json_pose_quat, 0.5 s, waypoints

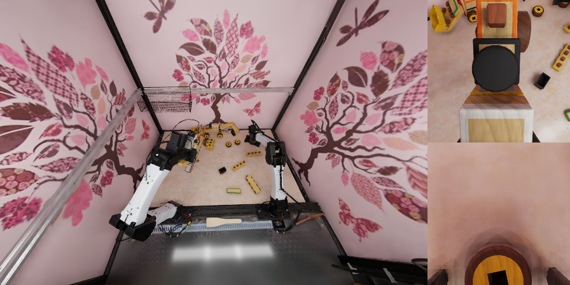R 561 -311 17, 43 -26 -87, -51 -86 0, 87. L 256 181 318, 61 -29 -74, -43 -90 0, 31. Camera -140 80 871, 64 -3 -77, -4 -100 0
{"right": {"position": [0.561, -0.311, 0.017], "rotation": [0.070, 0.932, -0.256, 0.249], "gripper": 0.087}, "left": {"position": [0.256, 0.181, 0.318], "rotation": [0.081, 0.909, -0.205, 0.353], "gripper": 0.031}}

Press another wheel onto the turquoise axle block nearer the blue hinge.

{"right": {"position": [0.560, -0.311, 0.018], "rotation": [0.068, 0.933, -0.255, 0.243], "gripper": 0.027}, "left": {"position": [0.257, 0.181, 0.319], "rotation": [0.080, 0.909, -0.203, 0.355], "gripper": 0.000}}
